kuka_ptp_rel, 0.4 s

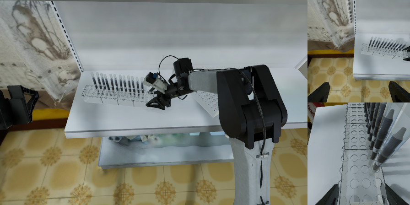R joints 10 133 90 -21 -51 -58, 470 -16 36, 14 81 -57, 99 -17 0, 65. L joints 19 52 65 -49 14 10, 273 280 310, 82 3 -57, 3 -100 0, 92. Camera 54 1 572, 59 -5 -80, -6 -100 2

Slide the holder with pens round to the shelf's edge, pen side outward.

R: PTP_REL {A1 0.62, A2 -4.33, A3 -8.77, A4 9.90, A5 2.32, A6 6.93}
R: GRIP(61.1)
